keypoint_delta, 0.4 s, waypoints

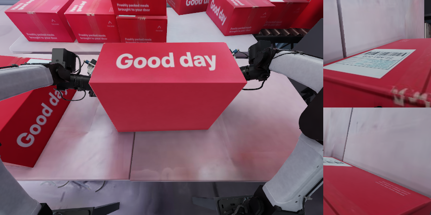R 235 419 421, -74 60 30, 67 70 26, 0. L -189 432 382, 82 50 29, 54 -84 -6, 0. Camera 555, 3 84 54, 100 -3 0

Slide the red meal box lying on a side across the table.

R472494522486476496482477501 L532491521510481496512481502
